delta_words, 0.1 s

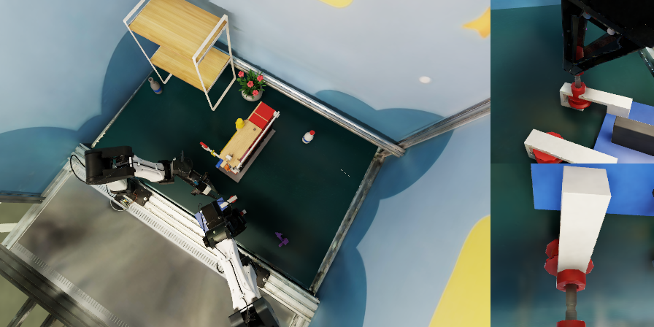R -12 934 -10, 40 86 32, -61 -1 79, 14. L -115 935 68, 80 24 -55, -58 4 -82, 18. Camera 1007, 1 98 21, 100 -1 0

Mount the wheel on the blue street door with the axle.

R left 2 down 7 away 2 tipaway 1 close 14 L right 0 tipaway 0 close 1
